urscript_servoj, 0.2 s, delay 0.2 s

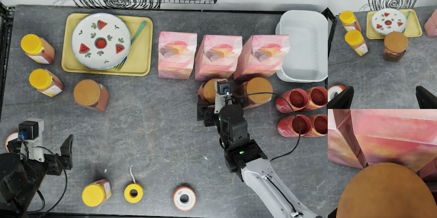R joints 21 101 50 14 7 7, 441 -159 81, 78 17 -61, 19 -98 -3, 89. L joints -6 57 49 -35 -1 0, 299 276 210, 74 -6 -67, -8 -100 -1, 90. Camera 277 3 865, 15 -1 -99, 2 -100 1
servoj([0.3586, 1.7621, 0.8683, 0.2422, 0.1299, 0.1190]) # right
rq_move(4) # right
servoj([-0.1009, 0.9924, 0.8638, -0.6194, -0.0120, 0.0029]) # left
rq_move(0) # left

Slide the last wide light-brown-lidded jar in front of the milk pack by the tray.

servoj([0.3739, 1.6343, 0.8318, 0.0408, 0.1421, 0.1249]) # right
rq_move(0) # right
servoj([-0.1462, 1.1964, 0.8230, -0.3779, 0.0199, 0.0205]) # left
